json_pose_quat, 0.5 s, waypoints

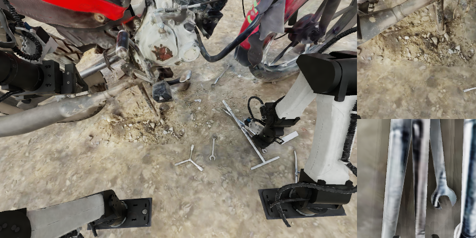R 254 -305 28, 1 0 -100, 47 -88 0, 24. L 280 324 512, 48 1 -88, -2 -100 -2, 94. Camera -12 10 761, 53 9 -84, -5 -99 -13
{"right": {"position": [0.254, -0.305, 0.028], "rotation": [0.001, 0.970, 0.242, 0.003], "gripper": 0.024}, "left": {"position": [0.280, 0.324, 0.512], "rotation": [0.007, -0.969, 0.012, -0.249], "gripper": 0.094}}

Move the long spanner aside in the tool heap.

{"right": {"position": [0.261, -0.308, 0.017], "rotation": [0.005, 0.970, 0.243, 0.004], "gripper": 0.000}}
